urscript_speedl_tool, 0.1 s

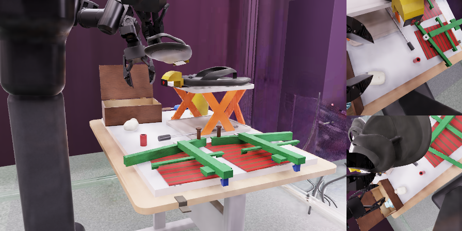R -57 4 925, 6 89 46, -94 -11 32, 5. L -116 166 1118, 18 91 -37, -98 21 4, 66. Camera 336, 0 24 97, 100 0 0

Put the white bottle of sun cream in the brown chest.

speedl(in_tool([0.000, 0.000, 0.000, 0.00, 0.00, 0.00]), a=5) # right
rq_move(255) # right
speedl(in_tool([-0.007, 0.045, 0.060, -0.17, -0.05, -0.03]), a=5) # left
rq_move(76) # left
